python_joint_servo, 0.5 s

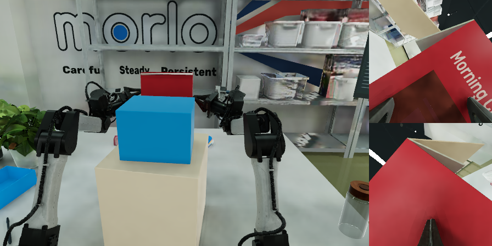R joints 7 116 93 48 -50 82, 530 -115 384, 49 83 26, 51 -2 -86, 0. L joints -6 120 97 46 54 -87, 544 113 367, 46 -86 22, -42 1 91, 94. Camera -493 -81 638, 94 1 -34, 2 -100 1
right.servo_j([0.119, 2.028, 1.618, 0.835, -0.877, 1.436])
right.gripper.move(0.000)
left.servo_j([-0.110, 2.101, 1.692, 0.794, 0.940, -1.520])
left.gripper.move(0.094)

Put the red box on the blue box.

right.servo_j([0.161, 1.968, 1.647, 0.812, -0.882, 1.436])
left.servo_j([-0.146, 2.038, 1.727, 0.758, 0.940, -1.504])
